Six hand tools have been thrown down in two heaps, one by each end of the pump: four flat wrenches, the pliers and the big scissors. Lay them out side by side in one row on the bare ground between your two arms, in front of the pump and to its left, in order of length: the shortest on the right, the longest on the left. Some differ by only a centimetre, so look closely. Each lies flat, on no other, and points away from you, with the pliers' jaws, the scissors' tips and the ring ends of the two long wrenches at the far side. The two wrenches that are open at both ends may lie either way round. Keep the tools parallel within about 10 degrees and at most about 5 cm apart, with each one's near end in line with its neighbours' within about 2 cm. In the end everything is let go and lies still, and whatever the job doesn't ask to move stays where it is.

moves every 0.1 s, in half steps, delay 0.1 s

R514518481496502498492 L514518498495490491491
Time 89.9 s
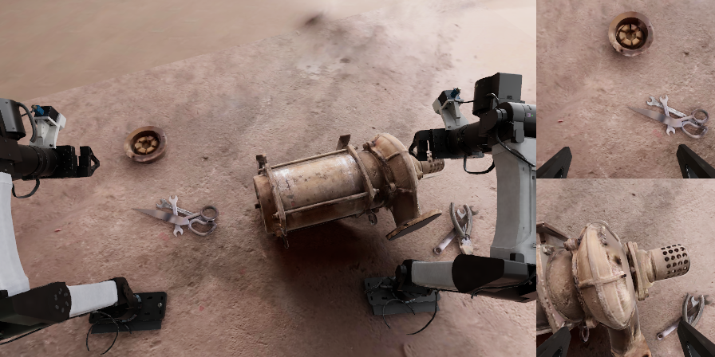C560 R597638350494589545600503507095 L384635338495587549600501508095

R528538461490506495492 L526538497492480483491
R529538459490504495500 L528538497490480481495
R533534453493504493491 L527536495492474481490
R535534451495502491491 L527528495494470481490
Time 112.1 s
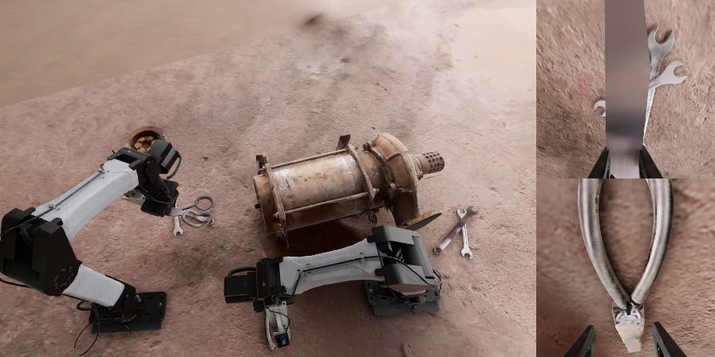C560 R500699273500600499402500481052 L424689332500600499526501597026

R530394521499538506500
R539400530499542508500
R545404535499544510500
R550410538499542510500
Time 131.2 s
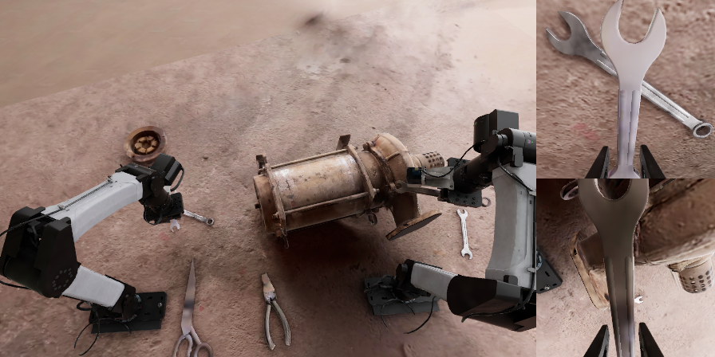C560 R599650325503598519517481597028 L425696331502600500596498527029

R435504485508488505490 L487444493
R429504482505486507490 L485466488
R418504481505480509490 L487470493
R437504483505488507490 L490470501
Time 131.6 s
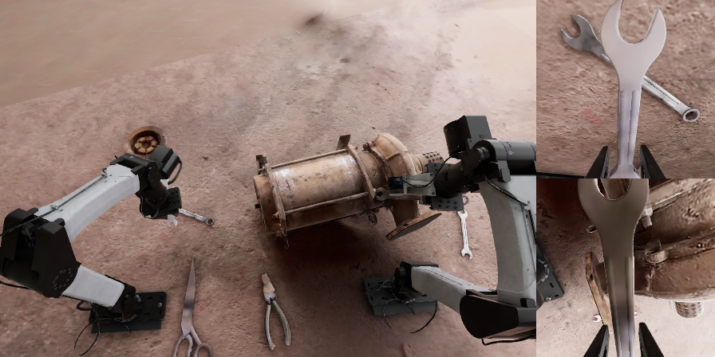C560 R587650323497598521503479598028 L424693329501600497596500527029

R440506478503490508490 L491470505
R432506475501486508490 L491470507
R421504469501480510490 L493472509506500501490
R440504476501488508490 L493478507
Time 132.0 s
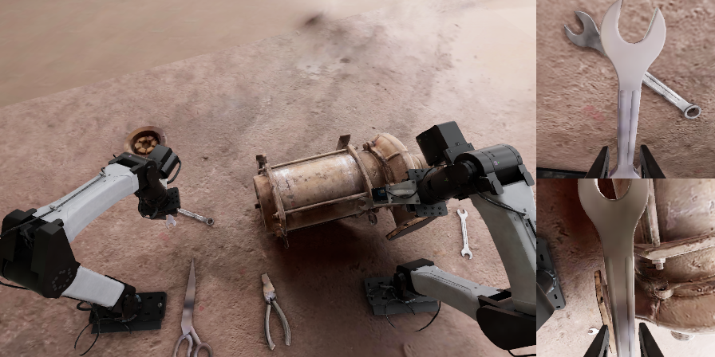C560 R575650319491598520490479597028 L424690329501600497596500527029

R442504474501490508490 L496490504
R435504471501488510490 L496498500
R421504465499482510490
R440504478501488510490
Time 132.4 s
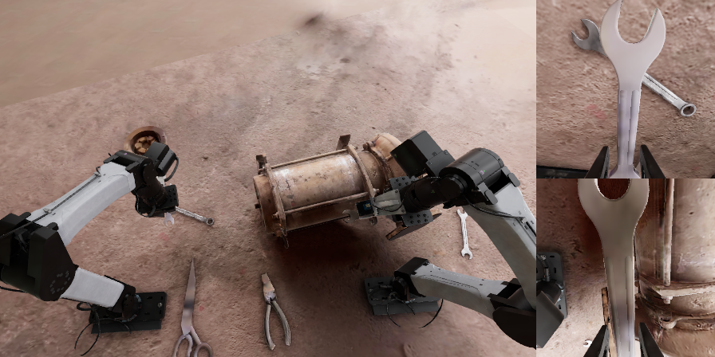C560 R565650313486598517478480596028 L423689330500600498596500527029

R438504481501490510490
R428502480501488510490
R410502474501480510490
R425498486503488510490
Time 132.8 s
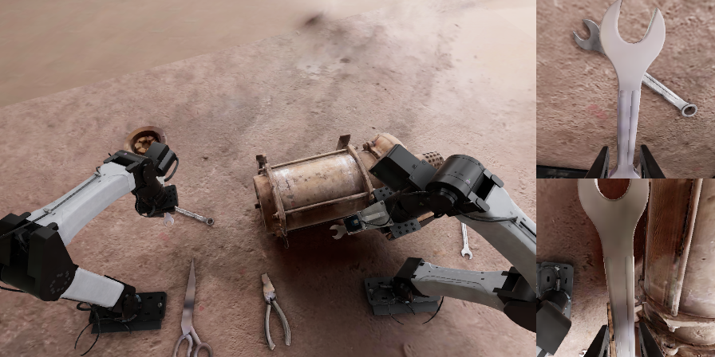C560 R556652307484598511466484593028 L423689330500600498596500527029

R423492488504488515490
R417488483506486517490
R404488474506480517490
R420490481504486515490
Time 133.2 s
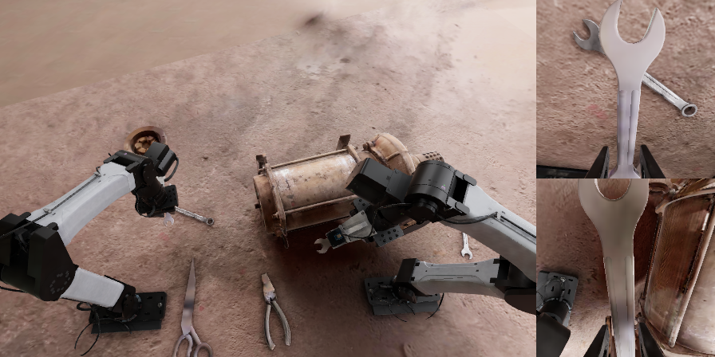C560 R546652302482598507455485588028 L423689330500600498596500527029

R419488483504486515490
R414486479504484515490
R401486469504478517490
R418490477504482517490
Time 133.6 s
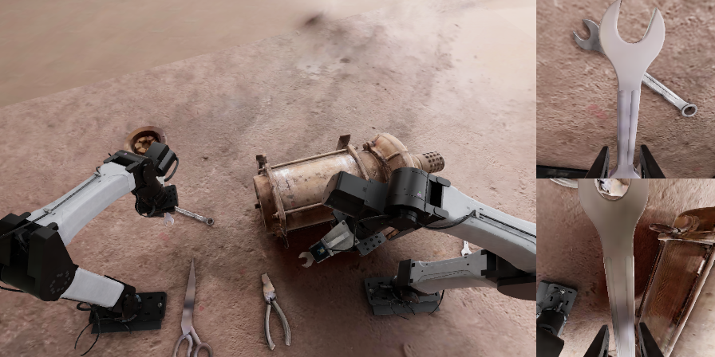C560 R537652298481598505447485583028 L423689330500600498596500527029

R418490477504484517490
R414488473504480515490
R399484463504476517490
R414488473504480517490
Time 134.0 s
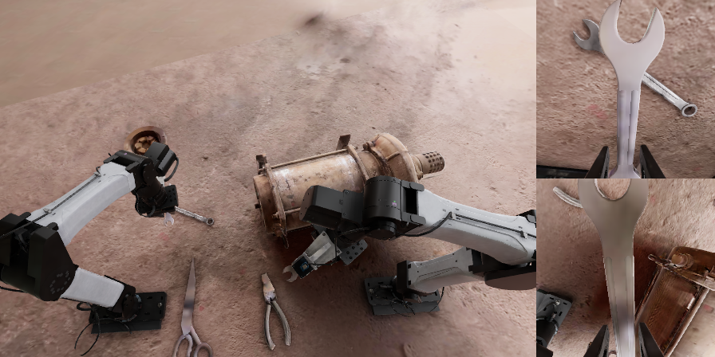C560 R524652292479598502436485575028 L423689330500600498596500527029

R417490471504480517490
R415486469504478515490
R402486459506472515490
R417488469504476515490
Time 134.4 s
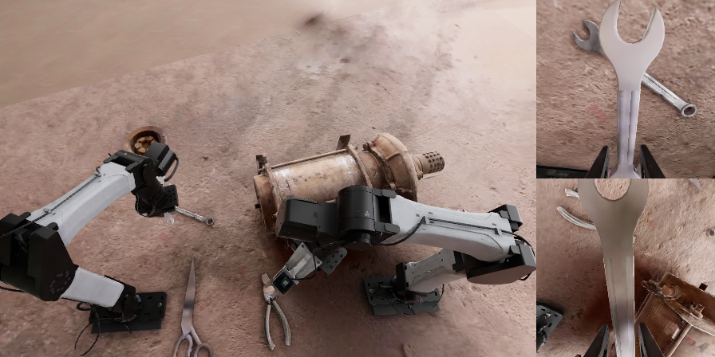C560 R513652287478597500428483568028 L423689330500600499596500527029

R419490467504476515490
R417488467506474515490
R404486458506470515490
R425490466505476513490
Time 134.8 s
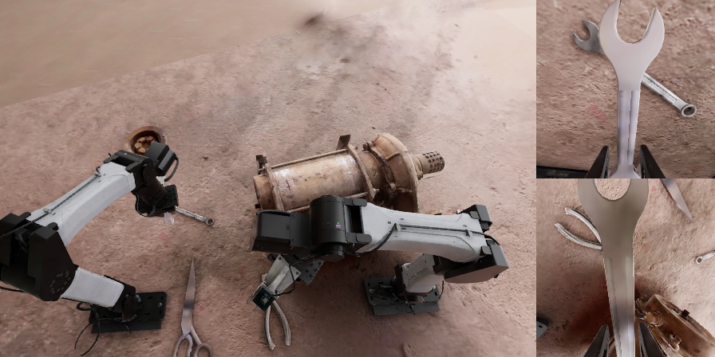C560 R502652281476597499421481558028 L423689330500600499596500527029

R427494468505476511490
R427496466505476511490
R414494457507472513490
R411510452507468511490
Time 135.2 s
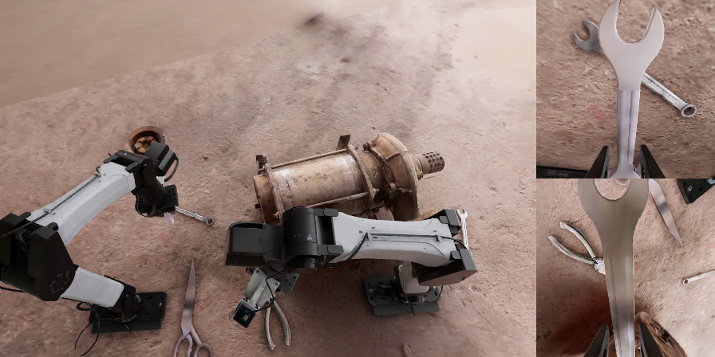C560 R491653277474597498415478548028 L423689330500600499596500527029

R414520455507468511490
R418524459507468509490
R424534462507468511490
R426542462507468511490
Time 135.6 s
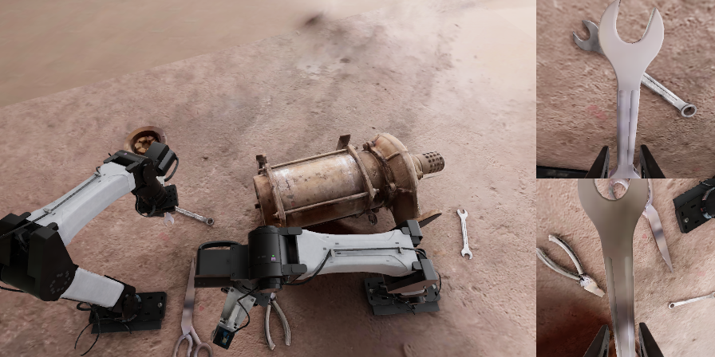C560 R479658271475597496409477534028 L423689330500600499596500527029

R432548463507468511490
R435558467507466509490
R439566469507466507490
R444566474508466505490
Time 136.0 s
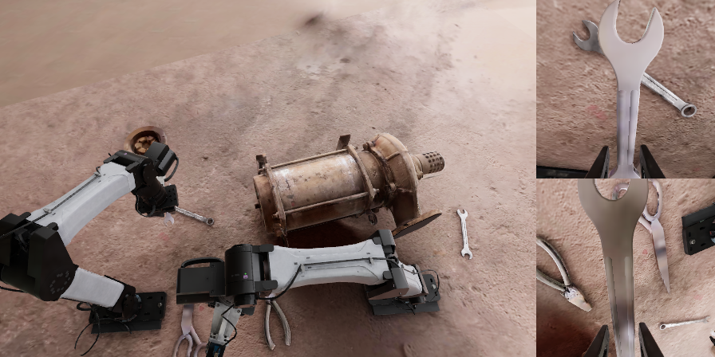C560 R473669267478597496404479519028 L423689330500600499596500527029

R456574477508466499490
R466580480508464497490
R472578483509464495490
R477578486507464495490
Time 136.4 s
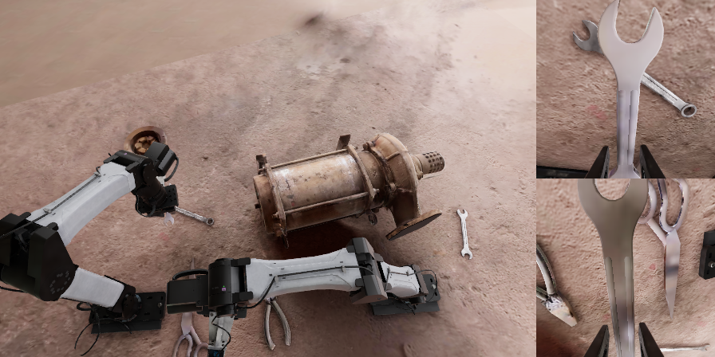C560 R470682266485599497401485504028 L423689330500600499596500527029

R483586488507464491490
R487590489507464491490
R489562489505474494490
R489554489502478496490
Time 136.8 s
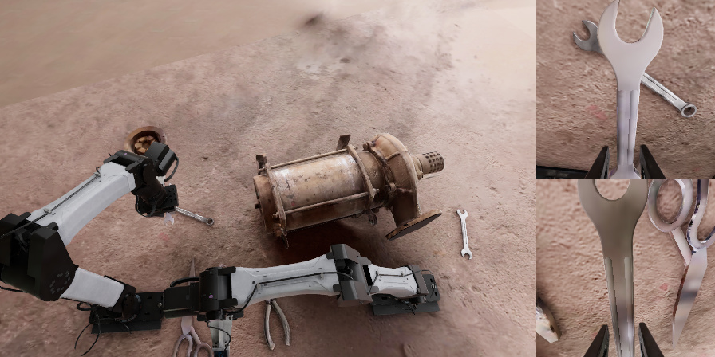C560 R468695265493600498401492489028 L423689330500600499596500527029

R491548489502482498490
R491550489502484498490
R493550489502486498490
R497544490502488498490
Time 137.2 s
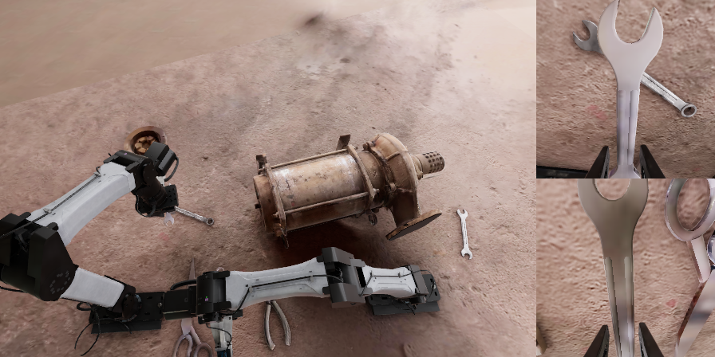C560 R468701265495600498402494483028 L423689330500600499596500527029

R499540490502490498490
R497536490500492500490
R497534490
R497534490
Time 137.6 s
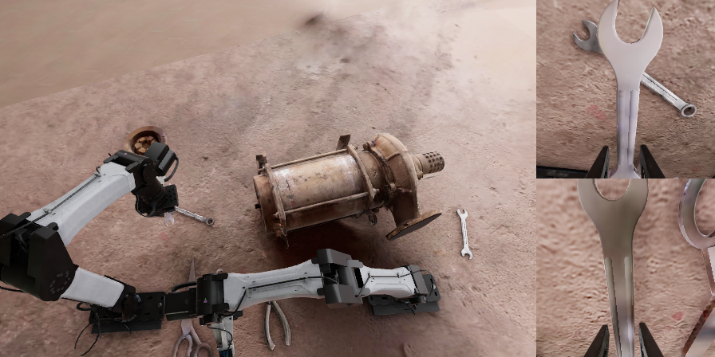C560 R468705265496600498402495480028 L423689330500600499596500527029

R499534490
R497534490
R499528490
R497522490
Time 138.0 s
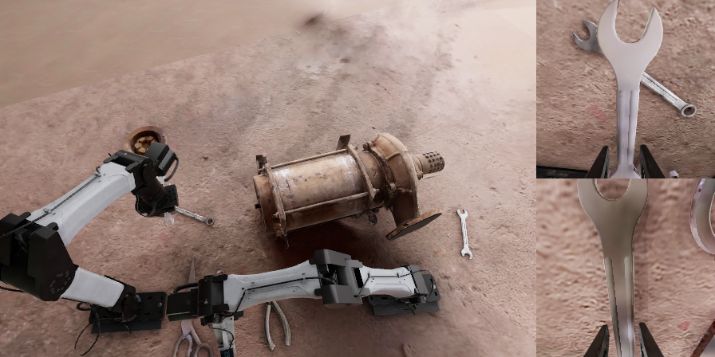C560 R468708265496600498402496480028 L423689330500600499596500527029

R497516490
R499516490
R501516490
R501516490
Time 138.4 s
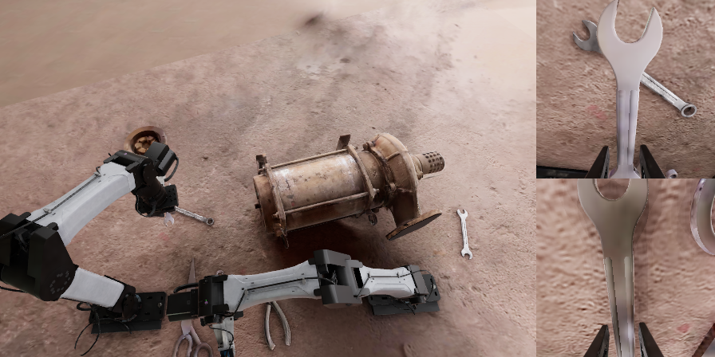C560 R467708265495600498402495480028 L423689330500600499596500527029

R501514492
R501508492
R500504496
hold
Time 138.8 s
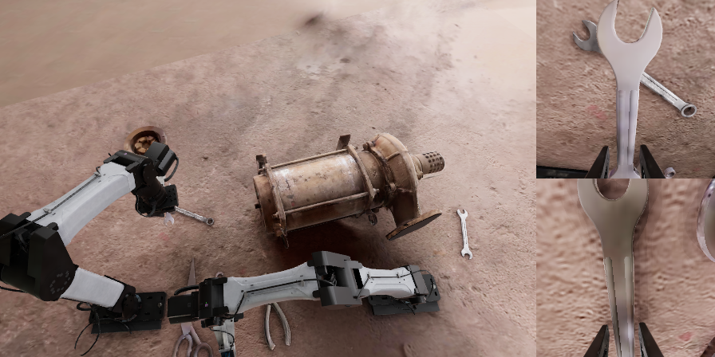C560 R467709264495600498402495478028 L423689330500600499596500527029

hold
hold
hold
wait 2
R500500498498500500520
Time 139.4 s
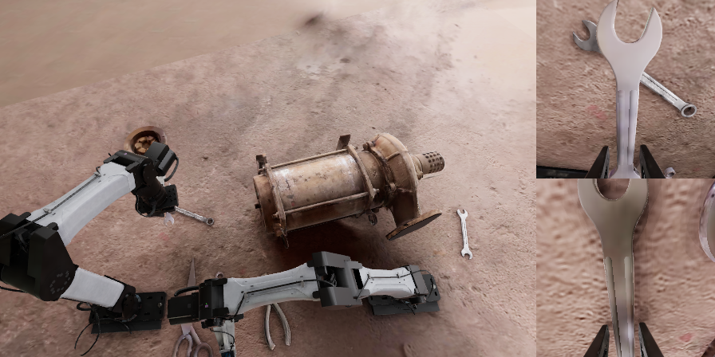C560 R468710264495600499403495478028 L423689330500600499596500527029

R500500498498500500520
R500500498498500500518
R502498502
R504498504
